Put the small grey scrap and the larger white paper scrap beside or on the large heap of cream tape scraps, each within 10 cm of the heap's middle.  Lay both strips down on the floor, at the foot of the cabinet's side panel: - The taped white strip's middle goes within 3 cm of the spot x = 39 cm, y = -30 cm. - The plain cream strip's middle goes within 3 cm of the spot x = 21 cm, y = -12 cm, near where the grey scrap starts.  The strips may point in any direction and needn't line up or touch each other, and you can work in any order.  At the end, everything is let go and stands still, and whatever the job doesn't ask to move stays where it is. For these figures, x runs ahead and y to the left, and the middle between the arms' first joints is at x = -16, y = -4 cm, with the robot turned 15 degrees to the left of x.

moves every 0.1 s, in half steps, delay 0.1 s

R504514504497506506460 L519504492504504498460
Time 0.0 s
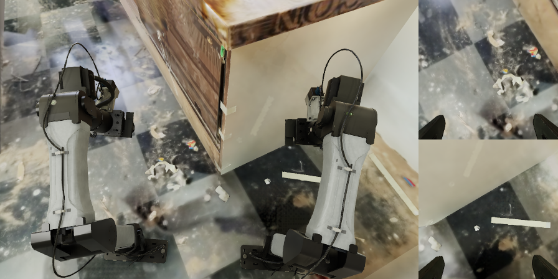C556 R565640344505588548600497494092 L432642353503589546600499495092

R511528507493512511460 L537508484507510493460
R517542508489522515481 L558514474509516491479
R523546512490528519500 L571512469513522489500
R523542508492532521500 L581518468513524489500
R523538506494534521500 L581524468513524487500
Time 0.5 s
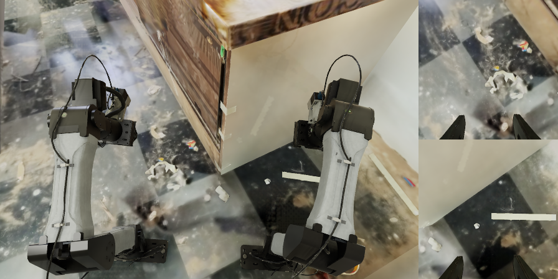C556 R568647345505591541599502485053 L440647349510588547599498485051

R520534504494534521500 L579526470511522487500
R522536504494536521500 L577528468511520487500
R522538504494538521500 L577530470511520489500
R520534504494536519500 L568528471509516491500
R520534504494536519500 L566526473509514491500
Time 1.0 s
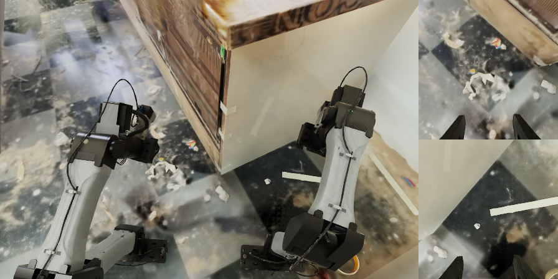C556 R573654344504594534593510464053 L456655343523583550594494466051

R522534504494536517500 L566526475511514491500
R522536504494536517500 L566528473511514491500
R524536502493536515500 L564528474511514491500
R526536501493538513500 L566528475511514491500
R526536499491538511500 L564528478511512491500
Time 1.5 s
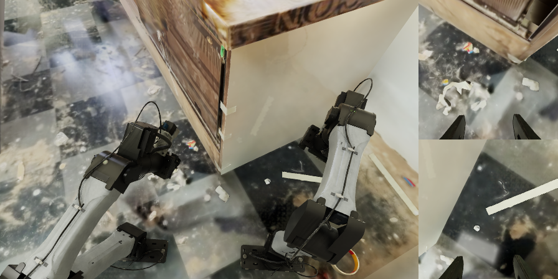C556 R578661344502596528582514445053 L472662338536578551586492450051

R528536499491538511500 L565532482509510493500
R530538499491540509500 L563536486509510493500
R532538499491540509500 L563538488508510495500
R524526498493530507500 L539528492504504498500
R524526498492530505500 L542530494504504500500
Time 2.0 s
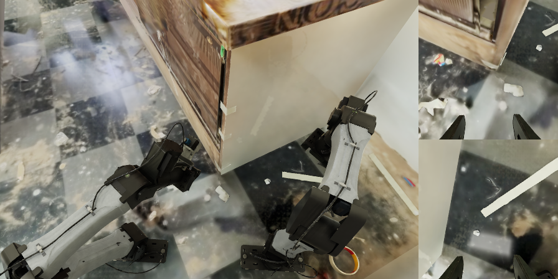C556 R581668344501597522569515430053 L487669334547573550578493438051

R524528500494530505500 L550534497506506497500
R526534499492534505500 L562546494506510499500
R522530498492530505500 L544540494502506502500
R524532498492532505500 L548534495506508499500
R528534497490534505500 L560528498512512497500
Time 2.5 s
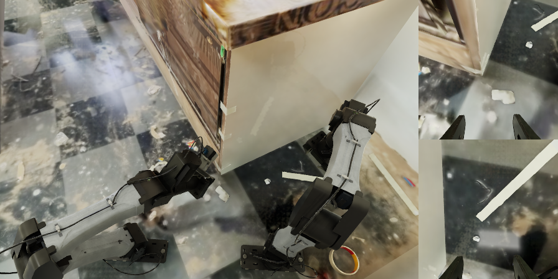C556 R585673344501599517555514418053 L499678332552571548572495431051

R530538495491538507500 L568534495512516499500
R530542495488538505500 L568542493510516499500
R530540495490540505500 L568538495510518497500
R530540497490540505500 L570538497510518497500
R530540495488540503500 L574526501510518497500
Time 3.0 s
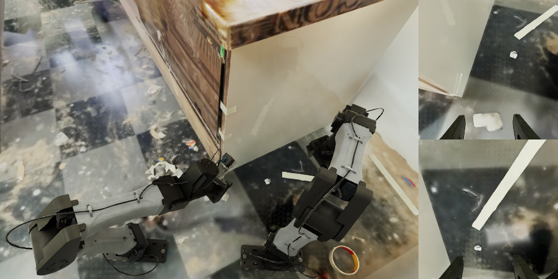C556 R589680344499599511537510408053 L515685332561564547563496423051

R530540495488538503500 L581516504510520495500
R528540495490538501500 L585502510509520491500
R524532496492532501500 L575484511509516487500
R523534494490534501500 L582482512511518487500
R528538495490536501500 L588492513511520487500
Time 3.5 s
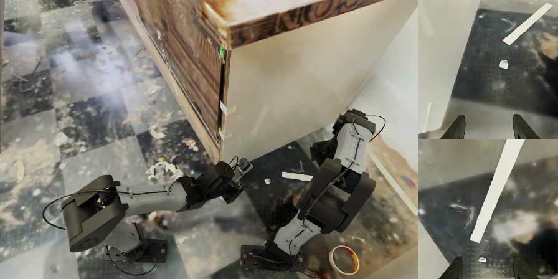C556 R593687344499600505518505402053 L528692334566561544557498418051

R532544495488538501500 L594504515509520489500
R530542495490538501500 L586512514507520491500
R526536495492534499500 L577508510507516489500
R524528498492530499500 L567500509509514489500
R520524496492526499500 L557496508507512491500
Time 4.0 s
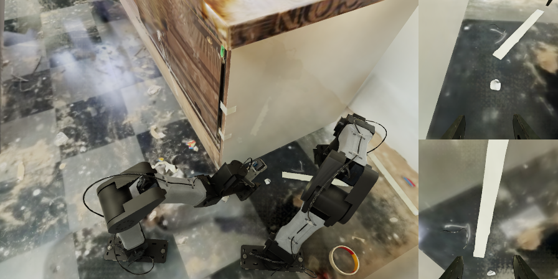C556 R597694344498600500500500400053 L541698338572557540549499413051

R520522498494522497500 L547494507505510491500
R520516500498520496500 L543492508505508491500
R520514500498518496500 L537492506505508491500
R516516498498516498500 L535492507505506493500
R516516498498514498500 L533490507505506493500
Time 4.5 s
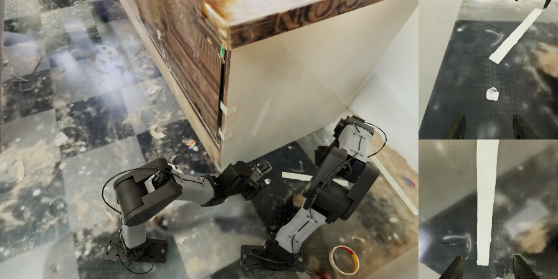C556 R598697344498600498490498401053 L546702339573556539547500412051

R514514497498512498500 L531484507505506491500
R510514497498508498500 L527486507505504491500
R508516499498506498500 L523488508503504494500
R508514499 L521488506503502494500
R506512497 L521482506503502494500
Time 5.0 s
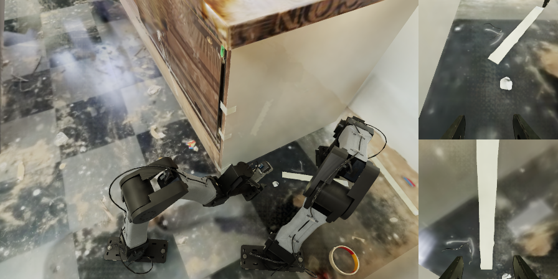C556 R599699344498600499487499401053 L547705339574555539546500411051

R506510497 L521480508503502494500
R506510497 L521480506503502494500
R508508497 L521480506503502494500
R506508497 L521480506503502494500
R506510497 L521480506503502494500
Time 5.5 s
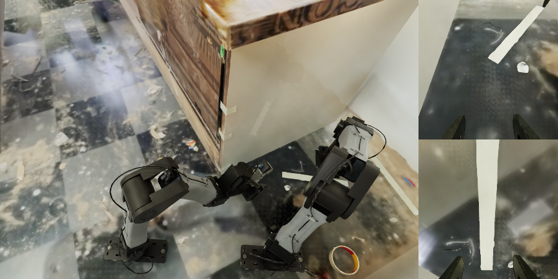C556 R599699344498600499486499401053 L547705339574555539546500411051

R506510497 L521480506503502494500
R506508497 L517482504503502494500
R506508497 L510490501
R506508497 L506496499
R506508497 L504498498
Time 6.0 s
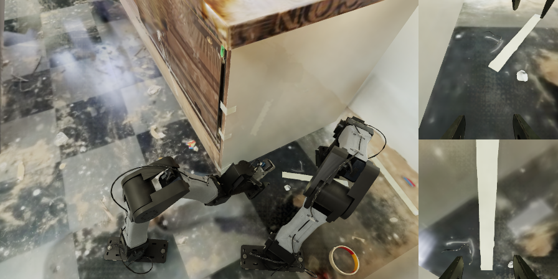C556 R599699344498600499486499401053 L549702341575553539546500411051

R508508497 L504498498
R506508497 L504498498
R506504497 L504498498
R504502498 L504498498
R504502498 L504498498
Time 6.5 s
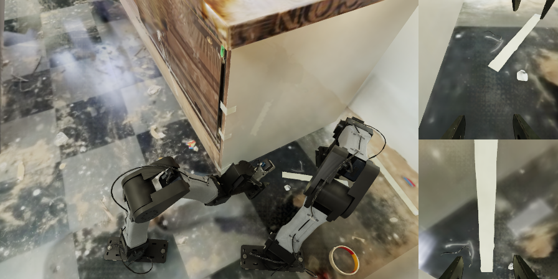C556 R600700344498600498485498401053 L549702340576552539546500411051

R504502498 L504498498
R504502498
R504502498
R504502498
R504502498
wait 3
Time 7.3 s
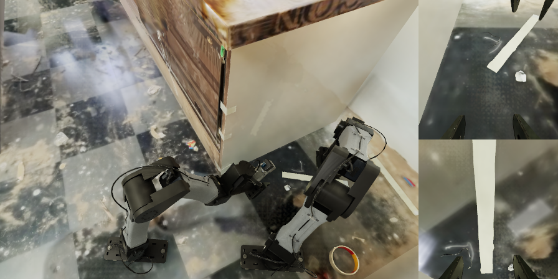C556 R600700344499600498485497401053 L550702340576552539546500411051

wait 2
L514502497500502500500
L527506491500504500500
L551512483500508502500
L564518480498508502500
R498516502 L572528479498508502500
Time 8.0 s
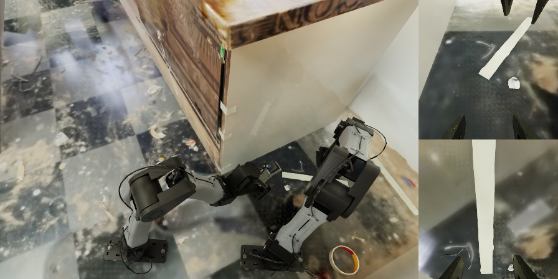C556 R600700344499600498485497401053 L557703338578551536542500409051

R498530502 L567538483498506502500
R496528498 L541534490
R494536497 L530534497498500504500
R494538501 L526528503
R494540501 L524528504
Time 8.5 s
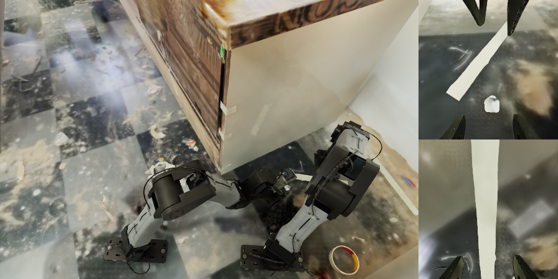C556 R600706344499600498484498401053 L569709335580552531537500407051

R492534499 L516532502
R492528501 L513526505498498500500
R492522501 L509522509
R492516501 L505516508
R494514503 L501522508
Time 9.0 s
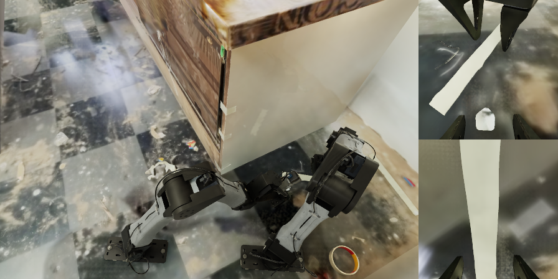C556 R600713344499600498484498401053 L574713335580551530535500406051

R494514505 L499526508
R494514503 L497530506498496504500
R492518503 L492534505497496506500
R492524499 L492538505497496506500
R490522497 L490538503497496508500
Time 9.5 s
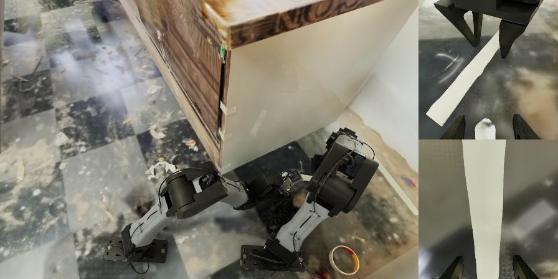C556 R601714345500600499484499401052 L576713336581549531535500406051

R487522493 L486538501497496508500
R487522495 L484538500495496511500
R487522495 L484538500495496511500
R487522495 L484538500495496511500
R487522495 L482538500495496511500
R487522493 L482538500495496511500
R487522495 L482538500495496511500
R487522495 L482538500495496511500
R487522495 L482538500495496511500
R487522493 L484538500495496509500
R487522493 L484536500497496508500
R487522495496498502460 L484536500497498510460
R487522495496498502460 L484536500497498510460
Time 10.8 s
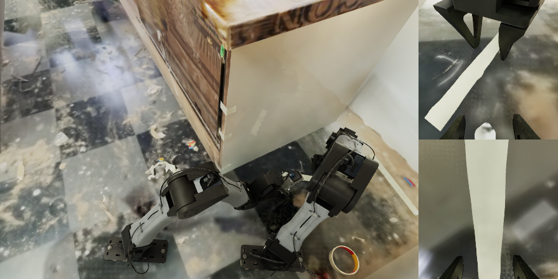C556 R601714345501600500483500401042 L577713336582548531536500407040

R485518493496498504468 L484534500497498508471
R483518496496498504479 L484532498497498508482
R485518495496498504479 L484532498495498509483
R485518495496498504479 L484532498495498509483
R488490499500498502490 L475512492495500509490
R492460505502498500490 L465494489495500511490
R493430511506494501490 L453466489497500508490
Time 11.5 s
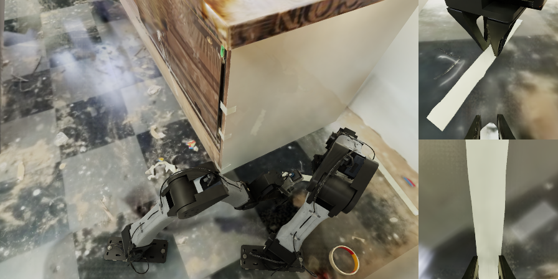C556 R601714344501600499483499401022 L576713336581549532536500407018

R500402520512492503490 L446442487499498506490
R511408549522482504490 L441424490500500502490
R516424565527476505490 L439404494
R512448561523472510490 L443388496505502491490
R510464561523468510490 L436392502509502491490
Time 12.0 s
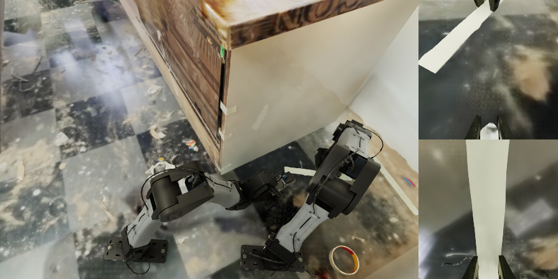C556 R601703347496600501489500401022 L564710332575559529536500407018

R510474563527466509490 L424410505509502493490
R508472563529466507490 L418430502508502495490
R511472567531466505490 L414446502508502497490
R513472571532466503490 L414450500508502497490
R515476573534466503490 L414456502508504499490
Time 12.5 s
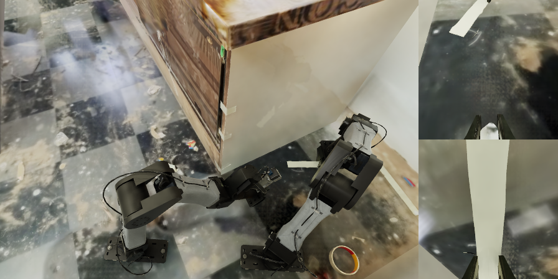C556 R603702356491599511506511401022 L549701331573561531537503407018

R511478571532466503490 L414456502508504499490
R509480571532466503490 L414458502508504497490
R507480572532466503490 L416460500508504497490
R497486577534464503490 L416464500506506497490
R490490583534464501490 L416466500506506497490
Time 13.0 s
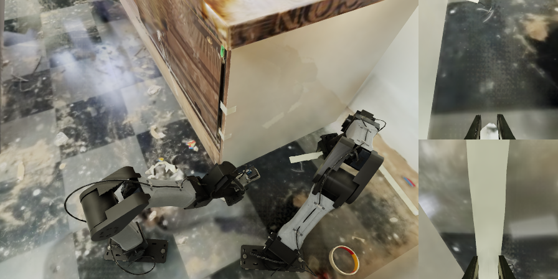C556 R606703366486596524522526406022 L530700332569565532537506407018

R482492586532464501490 L420466500508506497490
R478498583528468501490 L420468500508506499490
R472504583526470501490 L418470502506508499490
R470506579524474500490 L420472504506508499490
R472502567518482500490 L422470506506508497490
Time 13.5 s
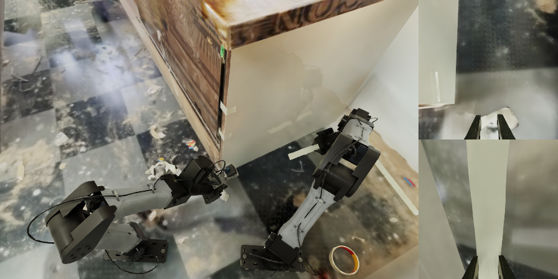C556 R606708378481592534535538415022 L511699333564570531538506408018

R475498555512490501490 L424472507506510497490
R481494548510494501490 L429472509506510497490
R484490542510496501490 L433464517508510497490
R483492536508496501490 L438454524510512497490
R483492532508496501490 L443440536514512495490
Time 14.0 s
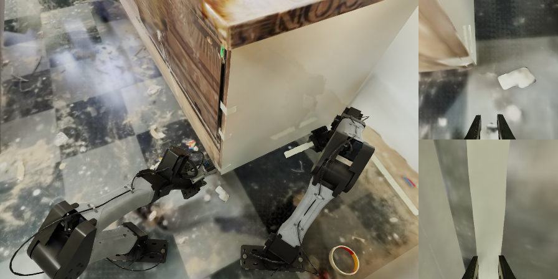C556 R604711383481591536539541417022 L493699335559576528539503408018

R483492528506494501490 L475432535521512490490
R480492524504494502490 L471448533515512490490
R482492522504494502490 L455472529504510498490
R480494524504494502490 L437484536500508500490
R480494522504494504490 L463478530506512497490
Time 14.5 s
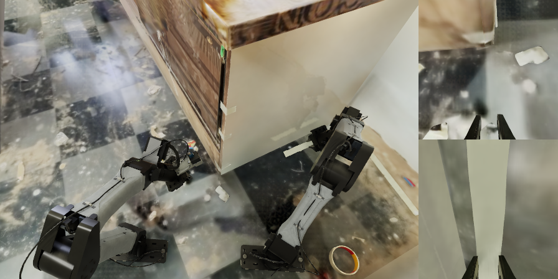C556 R604712384482591537539541418022 L482697340557579525539501408018

R482494522504494504490 L461470534512512497490
R482494522504496504490 L452462539512510499490
R482492522504496504490 L436464548510508501490
R482492522504496504490 L433472551510508503490
R482494522504494504490 L433480551511508505490
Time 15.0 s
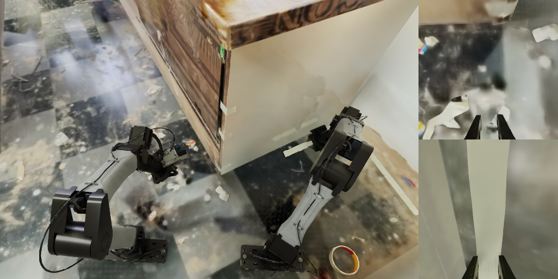C556 R604712384482591537539541418022 L467698345552584517540494408018

R482494522504494504490 L431486551511508509490
R482492522504494504490 L454482539513508507490
R482492522504494504490 L462498540517508506490
R482492522504494504490 L468510539517506506490
R482492520504494504490 L468518541513502505490
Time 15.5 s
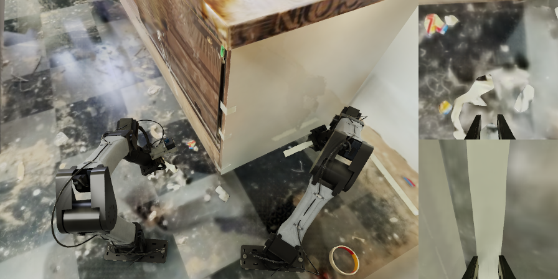C556 R604712384482591537539541418022 L458699351549586514538493408018

R482492520504494504490 L483514528512502503490
R482492520504494504490 L494508519510502501490
R482492520504494504490 L501504508510500499490
R482492520504494504490 L504510500506500499490
R482492520504494504490 L505510493
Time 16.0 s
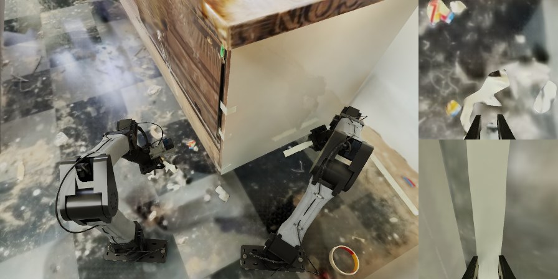C556 R604712385482591537539541418022 L455705355547587515537495407018

R484492518504496504490 L505512491502498498490
R487492511 L505506493
R493492507 L506506499
R498494504 L506504503506500497490
R498494504 L507502505508500497490
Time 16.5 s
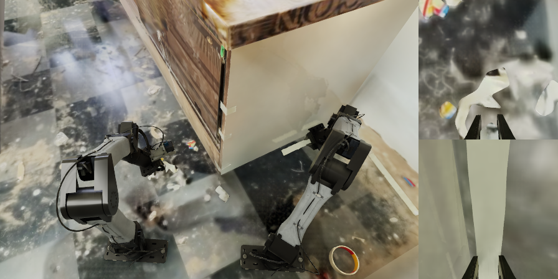C556 R602712386480591537540543419022 L455708354547587514537495407018

R498494504 L509498505508500495490
R498494504 L508496503508500495490
R498494504 L508494501506498495490
R498494504 L508494497506498495490
R500494504 L508492499504498496490
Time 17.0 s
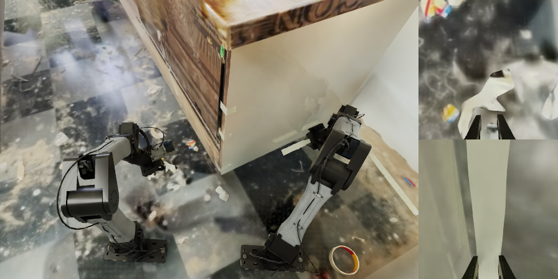C556 R601712387479590538540543419022 L455709355547587516537497407018

R500496502 L508492499504500496490
R500496502 L506490499506500495490
R502496502 L506490501506500495490
R502496500 L506490499506500495490
R502496500 L506490499506500495490
R502496500 L506488501506500495490
R502496500 L506490499506500495490
R502496500 L506490501506500495490
R502496500 L506490499506500495490
R502496500 L506488501506500495490
L506488501506500495490
L506488501506500495490
L506488501506500495490
R502496500 L506488501506500495490
L506490501506500495490
L506490499
L504490502
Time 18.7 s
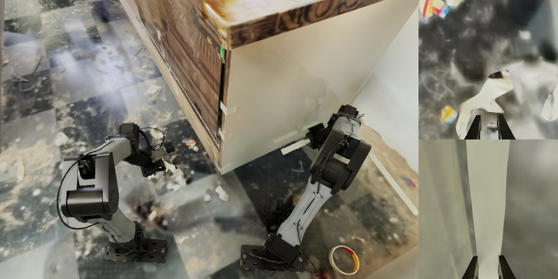C556 R601711387479590538539543419022 L455710355548586516537496407018

L502488502
L502488504
L502488504
L502488504
L502488504506498499519
L502486504506498499519
R502494502502500498515 L502484504504498500515
R502490502502500498515 L502484504
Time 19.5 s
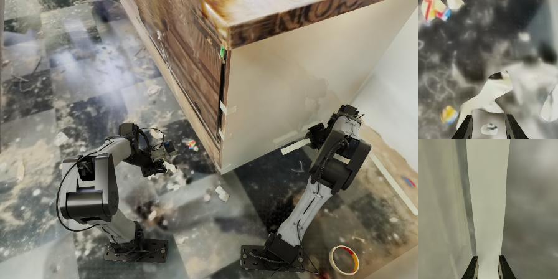C556 R601711387479590538539543419022 L455709355548586517537498407035

R502482502502500498512 L495462507506500499500
R504478504 L489438509512500499500
R514454497506500495500 L487412509517504504500
R523430492511498493500 L487400507519508510500
R532420479513496491500 L507426487519518514500
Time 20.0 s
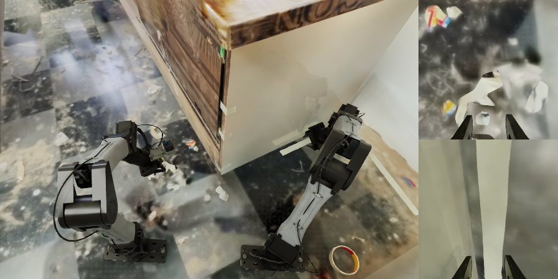C556 R601709386478590537539543419035 L456701352549586516536497407036

R541418472515494488500 L525458469518526520500
R545432471513494491500 L530482461512526521500
R553444465513486487500 L532498461510524523524
R560452460516480482500 L531504469510520523524
R566450455518476478500 L532504475512518523511
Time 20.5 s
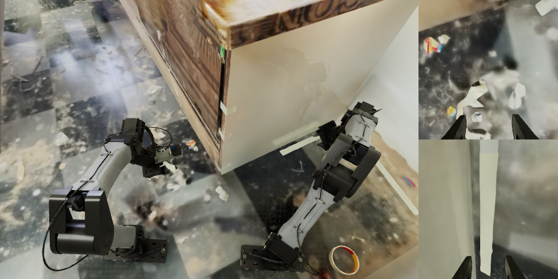C556 R607699380481590540545544422035 L463693346544588518520509403054

R572452453520472476527 L532502477514518523500
R572456453520466474527 L535504472514518525500
R563464462520468476512 L528504475512516523500
R565476463520466474500 L528502477512516525500
R565486462518466474500 L532498477513518527500
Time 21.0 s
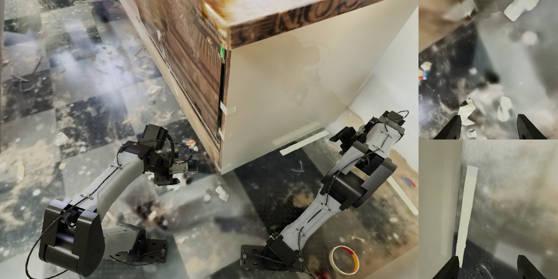C556 R620694371486588545559544432062 L472693340538591517501518402059

R557490470516470478500 L526498481512514523500
R561500468514468479500 L529502485509516525500
R565514465514466479500 L535504487507518529500
R555526470511470485500 L533504491505516526500
R559528464510470483500 L538496496509516525500
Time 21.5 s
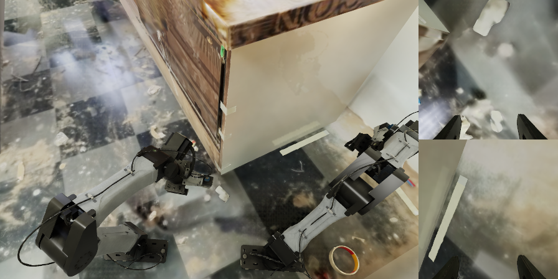C556 R633692363492586551578537449062 L482695332526595514477520405059

R563520464512468479500 L544490496512520525500
R551510471512472483500 L538488500512518519500
R559510468514470481500 L538490502510520519500
R563512466514468477500 L544490500510526523500
R552516473512472483500 L540490502510522519500
